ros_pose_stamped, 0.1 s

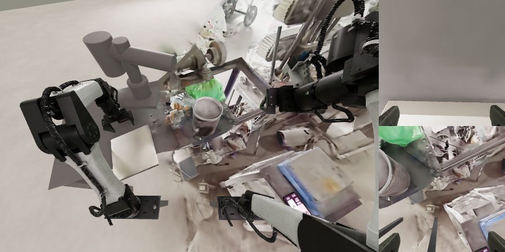R 279 -277 305, 48 -2 -88, -1 -100 2, 94. L 354 349 39, -13 -5 -99, 49 -87 -2, 94. Camera 25 0 599, 52 0 -86, 1 -100 0
right_pose: {position: {x: 0.2790, y: -0.2773, z: 0.3053}, orientation: {x: 0.969, y: 0.000, z: 0.247, w: 0.013}}
right_gripper: {position: 0.0940}
left_pose: {position: {x: 0.3545, y: 0.3488, z: 0.0393}, orientation: {x: 0.965, y: 0.255, z: -0.067, w: 0.006}}
left_gripper: {position: 0.0940}

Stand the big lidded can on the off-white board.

left_pose: {position: {x: 0.3584, y: 0.3435, z: 0.0873}, orientation: {x: 0.970, y: 0.237, z: -0.059, w: 0.015}}
